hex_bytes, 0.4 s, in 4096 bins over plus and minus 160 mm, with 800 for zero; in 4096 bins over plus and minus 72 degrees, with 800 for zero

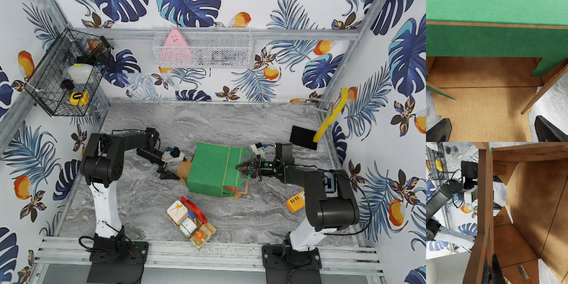R 92 787 410, -95 25 17, 25 97 -5, 3. L -149 871 451, 81 55 -20, -21 -5 -98, 91. Camera 903, -1 83 56, 100 1 0

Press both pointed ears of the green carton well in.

800800800800800800FFF88D7D28D57F67FD803010
